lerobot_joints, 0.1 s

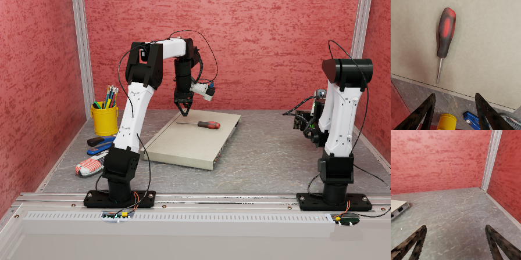R joints -1 91 10 74 5 3, 364 -325 123, 99 -9 -12, -9 -99 -4, 95. L joints -22 124 119 -77 -1 73, 418 132 129, 13 -5 -99, -99 6 -13, 63. Camera -963 66 651, 92 2 -40, 2 -100 0
{"right_j1.pos": -0.6, "right_j2.pos": 91.0, "right_j3.pos": 10.3, "right_j4.pos": 74.1, "right_j5.pos": 5.3, "right_j6.pos": 3.1, "right_grip.pos": 100, "left_j1.pos": -22.4, "left_j2.pos": 123.7, "left_j3.pos": 119.0, "left_j4.pos": -76.6, "left_j5.pos": -0.6, "left_j6.pos": 72.5, "left_grip.pos": 67}

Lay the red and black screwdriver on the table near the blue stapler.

{"right_j1.pos": -0.6, "right_j2.pos": 91.0, "right_j3.pos": 10.3, "right_j4.pos": 74.1, "right_j5.pos": 5.3, "right_j6.pos": 3.1, "right_grip.pos": 100, "left_j1.pos": -28.8, "left_j2.pos": 136.4, "left_j3.pos": 140.9, "left_j4.pos": -85.4, "left_j5.pos": -2.6, "left_j6.pos": 77.9, "left_grip.pos": 68}
